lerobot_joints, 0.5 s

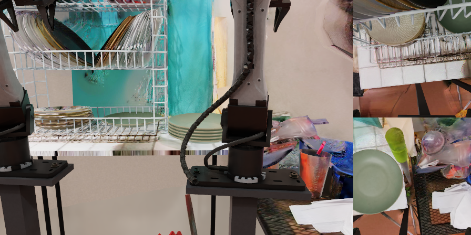R joints -13 78 98 -83 -5 -11, 279 -280 315, 46 -2 -89, -1 -100 1, 93. L joints 23 64 92 -92 10 20, 192 281 317, 45 1 -89, 2 -100 0, 93. Camera -480 -161 240, 97 11 -21, 12 -99 0
{"right_j1.pos": -13.2, "right_j2.pos": 77.8, "right_j3.pos": 97.9, "right_j4.pos": -83.1, "right_j5.pos": -5.0, "right_j6.pos": -11.4, "right_grip.pos": 100, "left_j1.pos": 22.7, "left_j2.pos": 64.1, "left_j3.pos": 91.7, "left_j4.pos": -92.3, "left_j5.pos": 9.6, "left_j6.pos": 19.9, "left_grip.pos": 100}

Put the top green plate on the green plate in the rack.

{"right_j1.pos": -13.2, "right_j2.pos": 77.8, "right_j3.pos": 97.9, "right_j4.pos": -83.1, "right_j5.pos": -5.0, "right_j6.pos": -11.4, "right_grip.pos": 100, "left_j1.pos": 1.4, "left_j2.pos": 51.9, "left_j3.pos": 75.7, "left_j4.pos": -79.0, "left_j5.pos": -1.3, "left_j6.pos": 15.4, "left_grip.pos": 17}
